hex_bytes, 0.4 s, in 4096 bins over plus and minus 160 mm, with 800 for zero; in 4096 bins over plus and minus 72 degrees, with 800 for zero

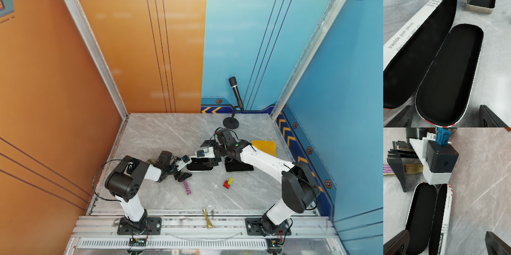R 64 740 445, -64 72 26, -15 -45 88, 87. L -27 867 422, 76 57 30, 37 -1 -93, 75. Camera 880, 0 76 65, 100 0 0

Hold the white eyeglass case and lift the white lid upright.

A2A3227AA97A7884F23787D97B467C8027FC7FC303
